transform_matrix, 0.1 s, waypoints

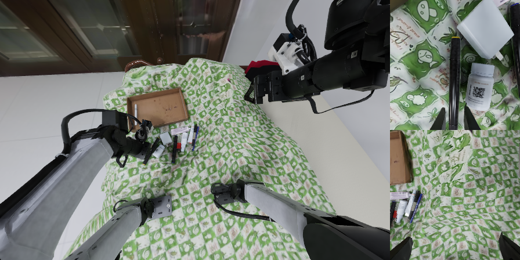R 278 -233 326, 46 1 -89, 0 -100 -1, 92. L 232 178 67, 12 -19 -97, -43 -89 12, 18. Camera 89 17 568, 39 -13 -91, -15 -99 7
right matrix: 0.888 0.004 0.459 0.278 -0.001 -1.000 0.011 -0.233 0.459 -0.010 -0.888 0.326; gripper: 0.092
left matrix: 0.895 -0.429 0.123 0.232 -0.402 -0.895 -0.193 0.178 0.193 0.124 -0.973 0.067; gripper: 0.018

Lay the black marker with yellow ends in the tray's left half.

right matrix: 0.888 0.004 0.460 0.278 -0.001 -1.000 0.011 -0.233 0.460 -0.010 -0.888 0.326
left matrix: 0.889 -0.439 0.132 0.237 -0.410 -0.890 -0.198 0.174 0.204 0.122 -0.971 0.052; gripper: 0.024
